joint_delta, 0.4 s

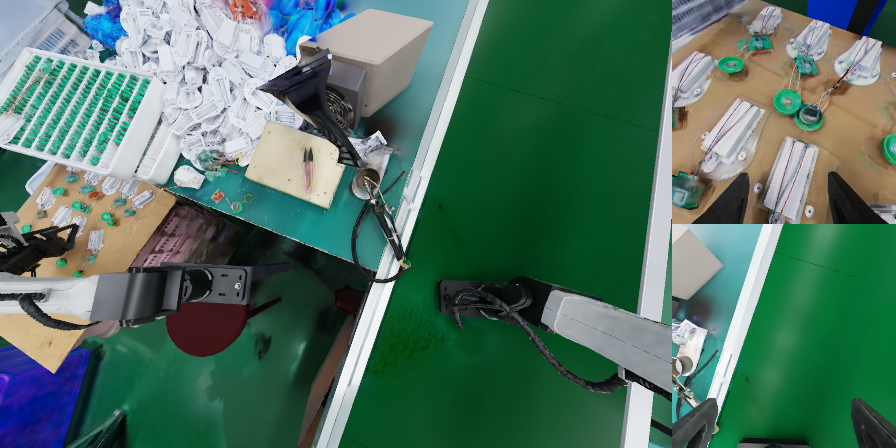R joints -12 78 98 -84 -7 -10, 276 -350 306, 44 3 -90, 0 -100 -3, 94. L joints 92 171 134 -44 52 79, 115 853 -106, 79 12 -60, 15 -99 0, 56. Camera 74 4 442, 17 3 -99, 5 -100 -2

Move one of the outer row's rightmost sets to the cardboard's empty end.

L493521511512498486499
